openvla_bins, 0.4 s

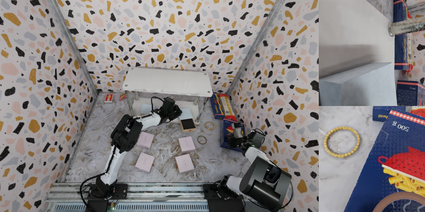R 446 193 874, -8 -16 98, 100 -7 7, 34. L 146 41 956, 68 -6 73, 61 -52 -60, 5. Camera 870, 2 -64 -77

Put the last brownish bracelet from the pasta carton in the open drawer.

127 128 129 128 127 127 0 128 128 128 128 128 128 12
